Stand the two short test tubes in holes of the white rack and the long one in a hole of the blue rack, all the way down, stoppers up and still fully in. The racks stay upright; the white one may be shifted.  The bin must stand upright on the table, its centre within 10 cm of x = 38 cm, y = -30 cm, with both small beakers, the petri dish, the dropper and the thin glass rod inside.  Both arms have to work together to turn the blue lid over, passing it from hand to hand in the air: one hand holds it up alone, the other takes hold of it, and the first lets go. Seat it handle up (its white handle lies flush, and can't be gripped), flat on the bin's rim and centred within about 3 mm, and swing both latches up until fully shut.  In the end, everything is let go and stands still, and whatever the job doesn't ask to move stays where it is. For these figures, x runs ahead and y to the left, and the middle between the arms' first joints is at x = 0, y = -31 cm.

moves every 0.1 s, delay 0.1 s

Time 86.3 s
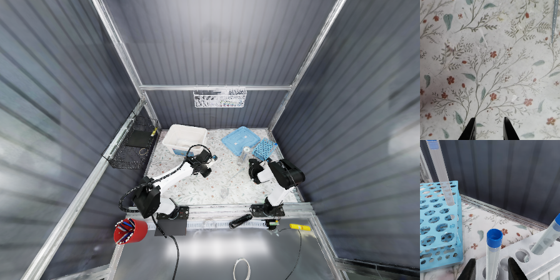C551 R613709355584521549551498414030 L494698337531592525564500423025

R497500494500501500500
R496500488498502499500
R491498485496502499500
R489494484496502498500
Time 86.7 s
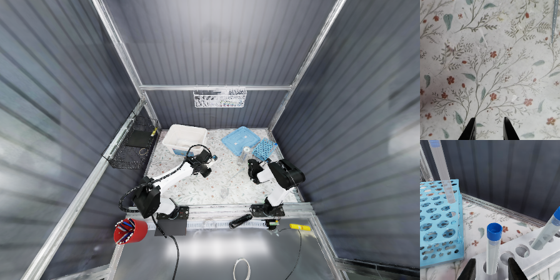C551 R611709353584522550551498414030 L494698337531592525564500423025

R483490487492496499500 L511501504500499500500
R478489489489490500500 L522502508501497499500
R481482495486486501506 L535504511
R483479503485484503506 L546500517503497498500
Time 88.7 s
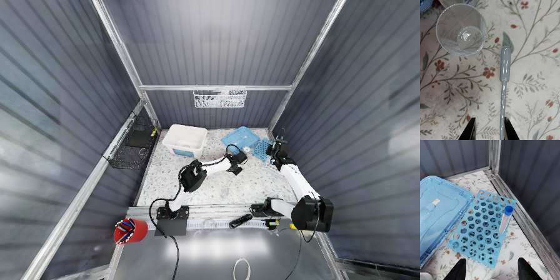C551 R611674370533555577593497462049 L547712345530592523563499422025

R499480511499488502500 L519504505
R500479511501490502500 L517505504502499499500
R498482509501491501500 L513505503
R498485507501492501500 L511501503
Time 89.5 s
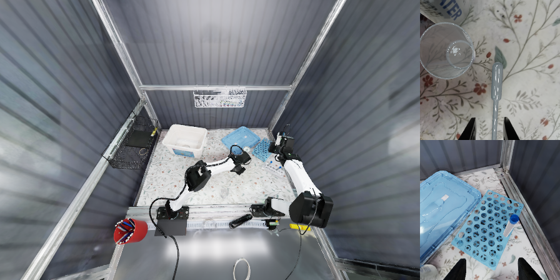C551 R613671373524559577596499471049 L553715347531592524563499423025

R500481507503495500500 L511502503
R498484506503495500500 L508500502
R497486504503496500500 L506498502
R498487504503496500500 L505498503
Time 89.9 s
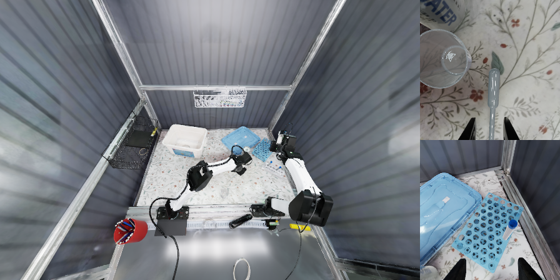C551 R614669374523559578596499472049 L555716347531592524563499423025

R498487504503496500500 L505498503
R498486504503496500500 L505498503
R499488504503497500500 L504499502
R499491503 L502500501
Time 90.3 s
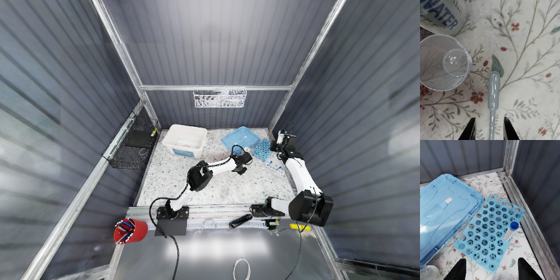C551 R614667375521557579597500474049 L556715348531592525564500423025

R499497501
hold
hold
hold
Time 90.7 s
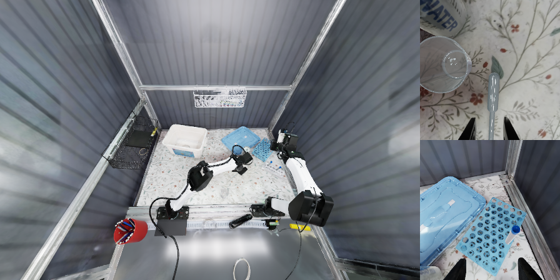C551 R613666375520557580597500476049 L556716348531592525564500423025

hold
L505507501500503499500
L509513502500504499500
L510514503500505499500
L509514502500504498500
L508510502501504497500
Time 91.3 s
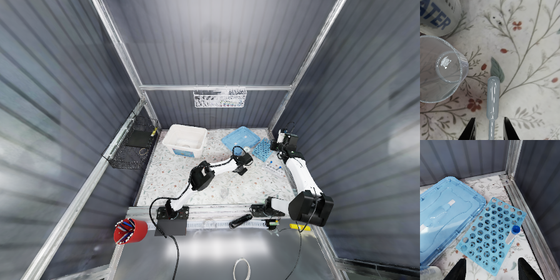C551 R613666375520557580597500476049 L557721348529592524563501422025

L508507502501503497500
L506509501500503497500
L503513499499503499500
L501514498499503499500
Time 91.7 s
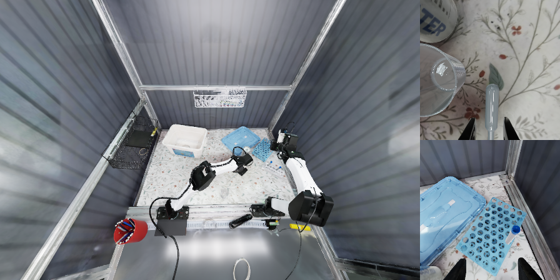C551 R613666375520557580597500476049 L558722349531591526562501422025

L500514498
L499514497
L499512498
L499510498
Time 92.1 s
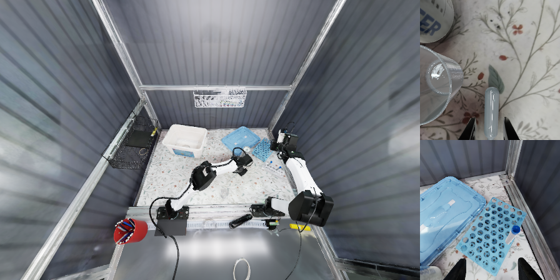C551 R613666375520557580597500476049 L558724349532591526562501422025

L499509498
L499508497
L499508497
L499507498
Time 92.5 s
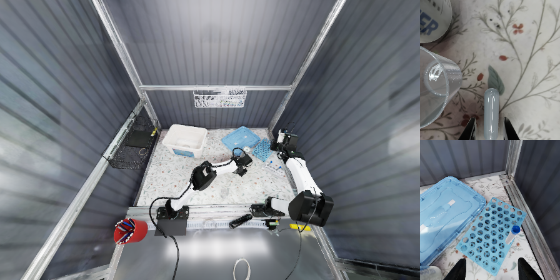C551 R613666375520557580597500476049 L558725349532591525561501421025

L500504499
hold
hold
hold
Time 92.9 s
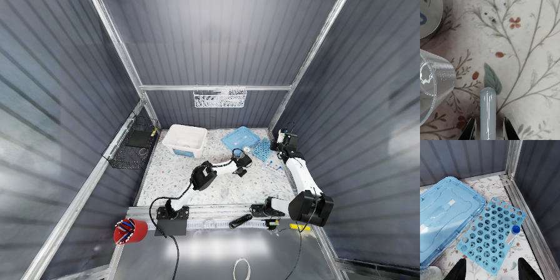C551 R613666375520557580597500476049 L559726348533591524560500420025

hold
L499500500500500501483
L499500500500500501483
L499500500500500501492
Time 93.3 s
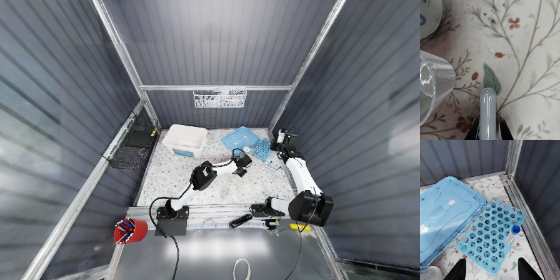C551 R613666375520557580597500476049 L559726348533591524560500420013

hold
hold
hold
L499491500499500501505
L498483499
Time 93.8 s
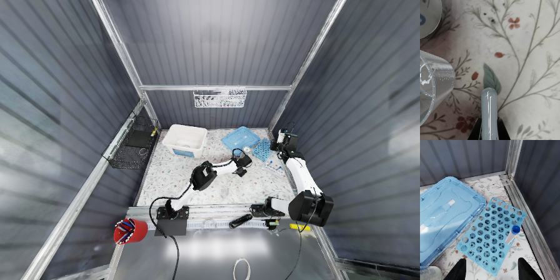C551 R613666375520557580597500476049 L558726348532592524560500420013

R496502498496497496500 L493470496498504503500
R491505496493493493500 L488459493498509505500
R491506496493493493500 L490461494498509504500
R488506495491491492505 L487453500499509501500
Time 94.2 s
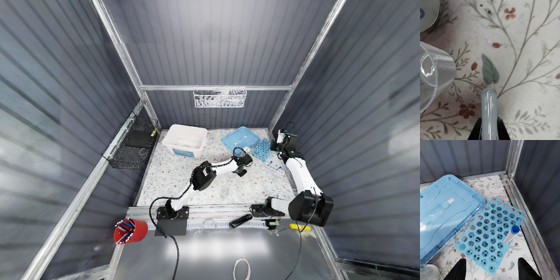C551 R613667375520558579598495479049 L556722346527594519555501417013

R484505495491489491500 L483445507500508499500
R481505495490488490500 L479436512501507498500
R480506495489487490500 L478430517503507496500
R480506495488487489500 L476431518503507496500
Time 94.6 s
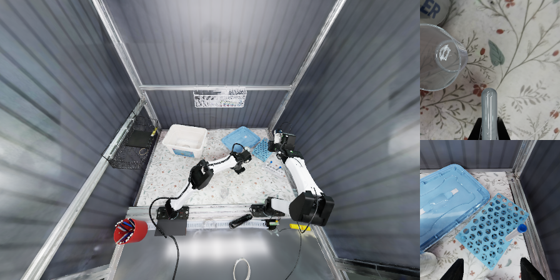C551 R608667374516561577599486491054 L551713349526595516549501413013

R480507495488487489500 L474437516503507496500
R480510494487487489506 L471443517502507497500
R481514494486487489506 L469447516502507497500
R481514493486487489500 L468446517503507497500
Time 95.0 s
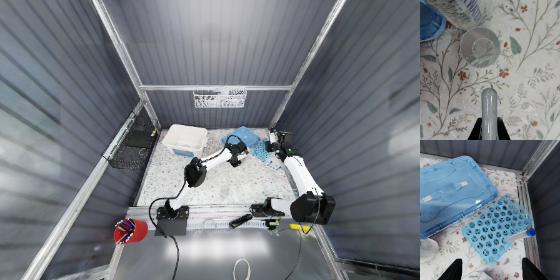C551 R602667374512565575597476506059 L542702356526595515545501411013

R481513493487487489500 L467447516503507496500
R481512493487487489500 L467446516503507496500
R481512493487487488500 L466448515503507496500
R482513493486487488506 L465450515504507496500
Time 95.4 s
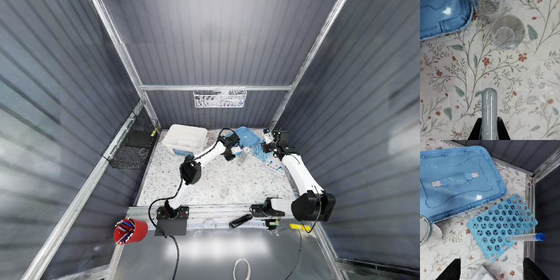C551 R596668373509569572592467520059 L532693363527595514541502409013

R482513492486487488506 L464452513504507496500
R483513492486487488500 L464453512504507495500
R483513491487487488500 L464453513504507495500
R483513491487487488500 L463453512505507495500
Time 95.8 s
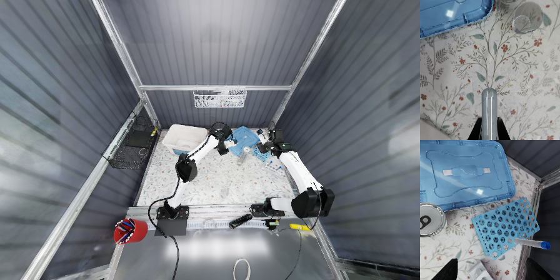C551 R590669373507574567584460535065 L521687370528595513537502407013

R483514490486487488500 L463455512505507495500
R483514491486487488507 L462458510505507495500
R483514490486487488507 L462459510505507494500
R484514489486487487500 L462460509505507494500
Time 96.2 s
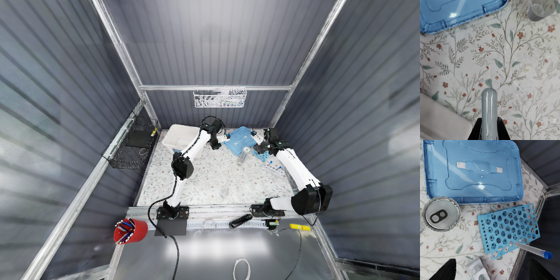C551 R584670373506578562574455549072 L508681377530594514533503406013

R484514489486487487500 L462461510506508494500
R485514489486487487500 L462464510506508494500
R485515488486487487500 L463469509506508495500
R486515487486487487506 L463476510505508495500
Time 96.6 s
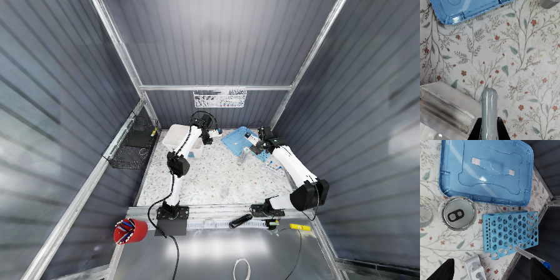C551 R578671372506582557562452562072 L495674383533593516529506405013

R486515487486487486506 L464481511505508495500
R486514487486487486500 L464486512504508495500
R486515488486487486500 L466496514503508496500
R487516487486486486500 L467504515502508497500
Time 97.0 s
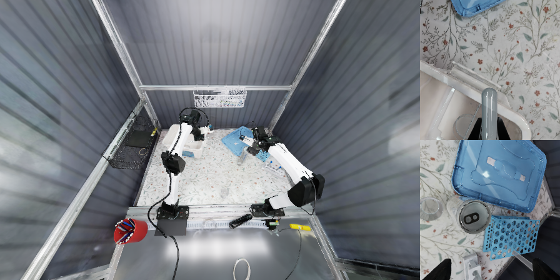C551 R572672371506585553548451573077 L481671389536591520525511404013

R488516487486487486500 L470508514501507497500
R486519486485484484507 L473511515501506497500
R484520486484482482507 L474512516502506496500
R483524485483481481507 L480511512501504497500
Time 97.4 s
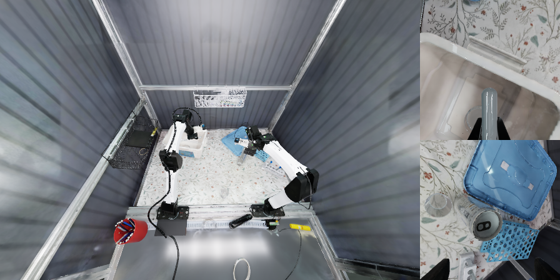C551 R565675371508588547531453583084 L470677395537591518522511403013

R485527485482480480500 L485510510500502497500
R488530485482480480500 L495502506501502497500
R491532485482480479500 L501496502501502496500
R493534486483480479500 L504492499501501496500
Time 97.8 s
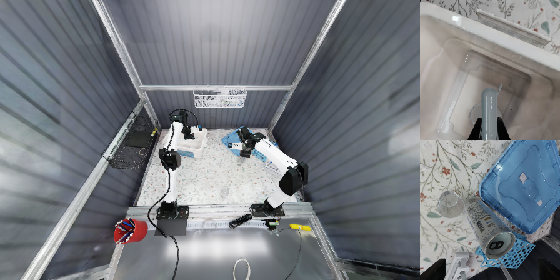C551 R559682370512591539507460591087 L466681398537592517520510403013

R494536487483480480500 L504491498501501496500
R499539487482481480500 L503493497500500496500
R504541487482481479500 L503493497500500496500
R509541487482482479500 L502493497
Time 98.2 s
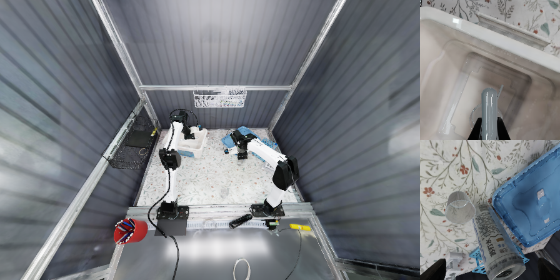C551 R555692370519593532485471595087 L466681398538591517520510402013

R512539486483483481500 L501494498
R513535485484486483500 L500495498
R515533483485488484500 L500495499
R516530483486490485500 L500495499
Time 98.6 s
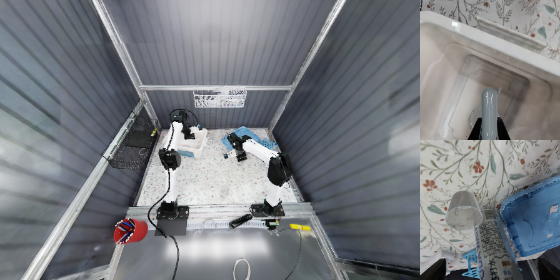C551 R556700370525593527470480593087 L467680398540590516520509402013

R516527483486492486500 L499495499
R516525483487493487500 L499495500
R515523482487494488500 L499495500
R516522481488495489500 L500496500
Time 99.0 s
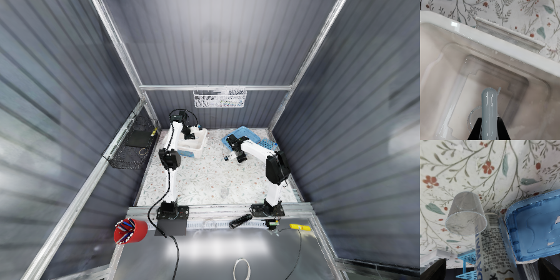C551 R557703370528593526463486592087 L467680398540590516520509402013

R516522481487496489500 L500497500
R517523480487496488500 L500497500
R517521481488497489500 L500497500
R516518481489498490500
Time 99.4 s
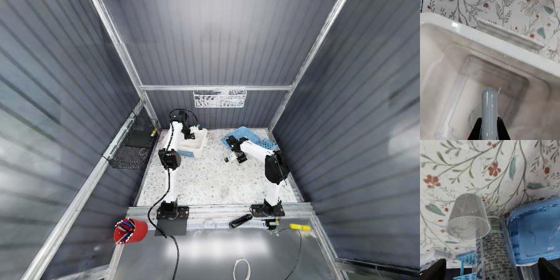C551 R557706370529592524460489591087 L467680398540590517520509402013

R515515481489498490500
R515514482489499491500
R515514481489499491500
R515514481489499491500
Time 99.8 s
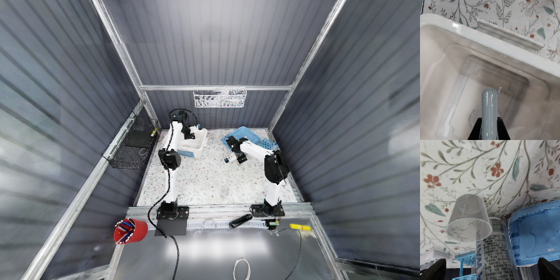C551 R558707370530592524459489591087 L467679398540590517520509402013

R514511482490499492500
R511507485492499493500
R508502489495500495500
R505500493497500497500
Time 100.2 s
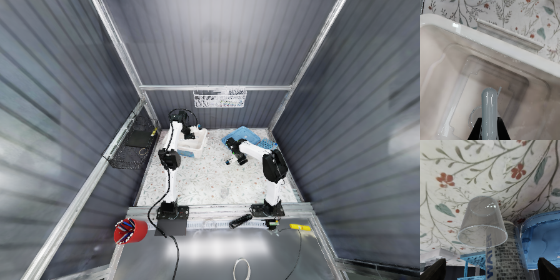C551 R560710367535592518458498591087 L467679398540590517520509403013

R502500496
R501500498
hold
hold
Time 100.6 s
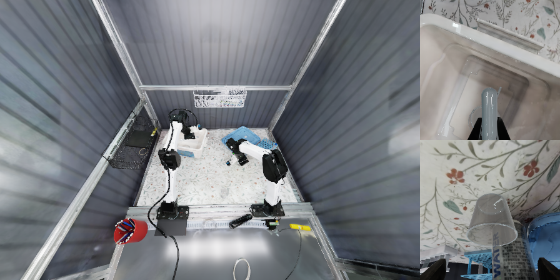C551 R561710366537591517458500591087 L467679398540590517520509403013

hold
L495510506501501501500
L491519513501503501500
L485531516
L480540519498502501500
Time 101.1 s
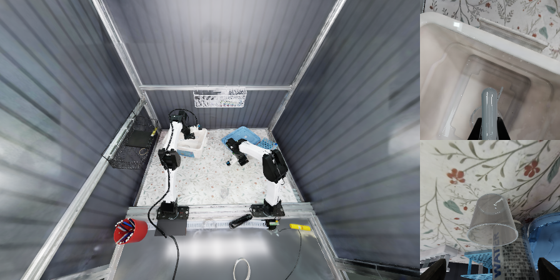C551 R561710365537591516458500591087 L465680400540590519520512403013

L481548517496502501500
L482552515494502500500
L482555513494503500500
L483553510493503500500
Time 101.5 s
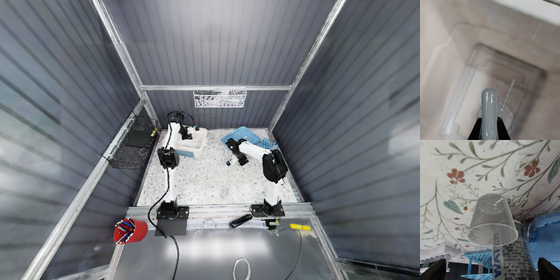C551 R561710365537591516458500591087 L458689404539590518520511403013

R498507502 L482557507493503500500
R498513503501500501500 L482557505493502499500
R497517504 L484554504493502499500
R497517504 L486549503494503499500
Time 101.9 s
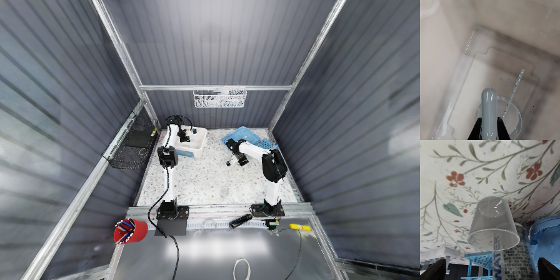C551 R561713365537591516458501591087 L452700406538591515521507402013

R497514505 L490547500494503498500
R497511505 L494541497494503498500
R497509504 L496537495494503498500
R498508504 L497533496495503498500
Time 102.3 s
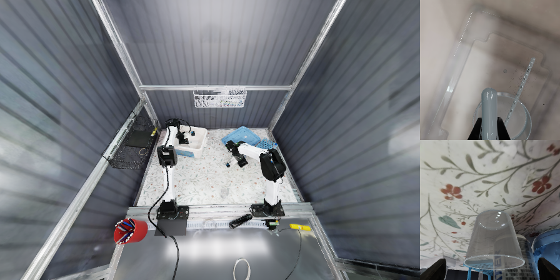C551 R561716365537591516458501591087 L449707407538592513520505402013

R498506503 L498530495495502498500
R498505503 L499531494494502498500
R498506503 L500530493494502498500
R499507502 L500528493494502498500
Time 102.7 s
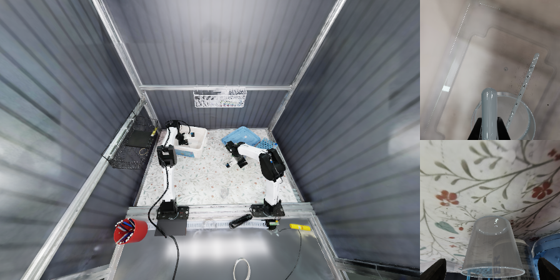C551 R561718366537592517458500591087 L448710407538592512520505402013

R499508501 L500530492494502497500
R499507502 L500528492494502497500
R499505503 L500525493494502497500
R498503503 L501521494495502498500
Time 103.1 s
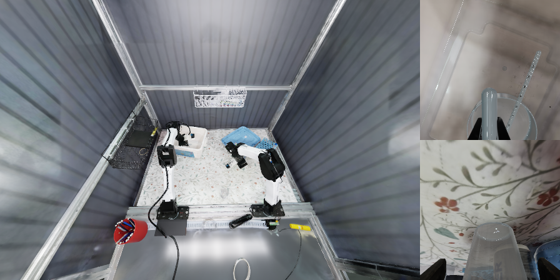C551 R561720365537592517458500591087 L447713406538592511519503402013

R499502502 L502520494495501498500
R499501502 L502520494495501498500
R499501502 L502520493495501498500
R499501502 L502519493495501498500
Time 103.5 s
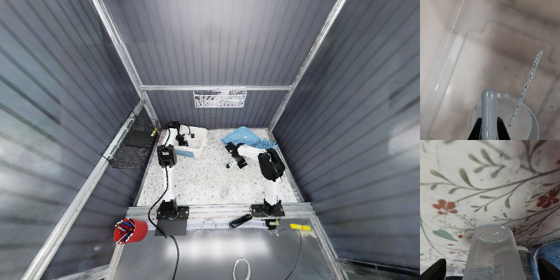C551 R561720365537592517458500591087 L447714406538592511519503402013

R499501502 L502517494495501498500
L501514496496501498500
L500509497497501499500
L500502499
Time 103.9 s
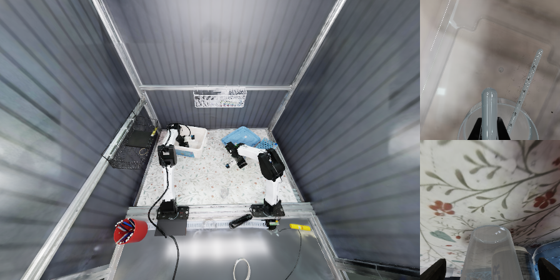C551 R561720366536592517458499591087 L448719405540592506518499402013

L500496501
L500497501
L500497500
hold
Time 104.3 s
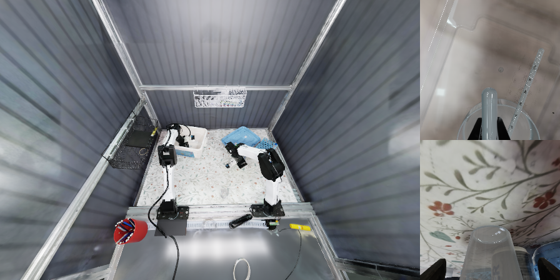C551 R561720366536592517458499591087 L448718405540591507518499402013

hold
hold
hold
hold
R500499500499500500460 L500499500500500500514
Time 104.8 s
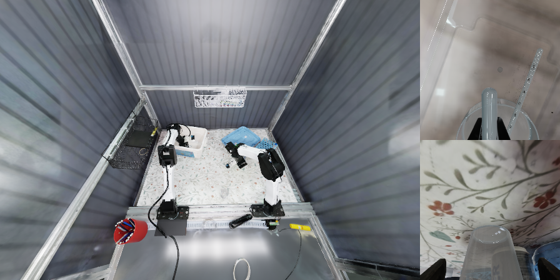C551 R561720366536592517458499591087 L448718405540591506518499402013

R500499500499500500460 L500499500500500500513
R500499500499500500477 L500499500500500500508
R499499500500500500495 L500499501
hold
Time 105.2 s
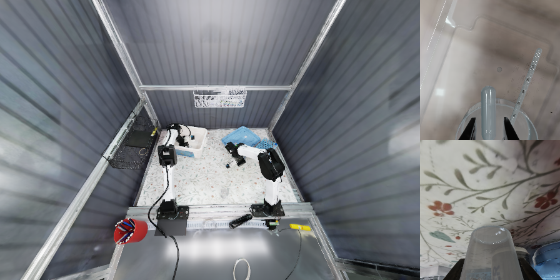C551 R561720366536592517458500591050 L448718404540591506518499402025

hold
R499499500500500500506 L496495495498501500500
L493490490496501501500
R501489498499501499500 L488479492499502504500
